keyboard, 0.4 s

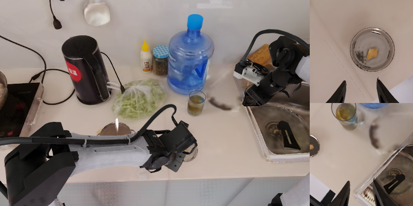R 321 552 469, -23 94 24, 72 0 69, 37. L 54 674 324, 23 88 42, 85 3 -53, 49. Camera 725, 0 77 64, 100 0 0

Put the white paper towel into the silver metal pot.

L> a46 r2 s29 k8 q7 j4 z15
